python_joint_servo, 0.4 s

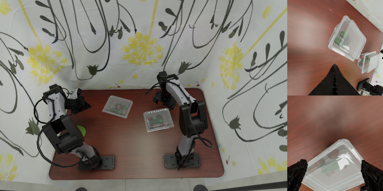R joints 15 100 80 -70 0 44, 307 -157 111, 0 0 -100, -50 -87 0, 90. L joints 30 89 71 -70 38 13, 287 289 160, 32 -53 -79, 18 -78 60, 0. Camera -176 -32 969, 55 0 -84, -2 -100 -1
right.servo_j([0.260, 1.751, 1.405, -1.218, -0.001, 0.771])
right.gripper.move(0.090)
left.servo_j([0.529, 1.556, 1.242, -1.227, 0.667, 0.218])
left.gripper.move(0.000)

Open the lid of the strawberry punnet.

right.servo_j([0.458, 1.714, 1.447, -1.315, 0.157, 0.745])
right.gripper.move(0.063)
left.servo_j([0.597, 1.806, 1.146, -1.166, 0.923, 0.318])
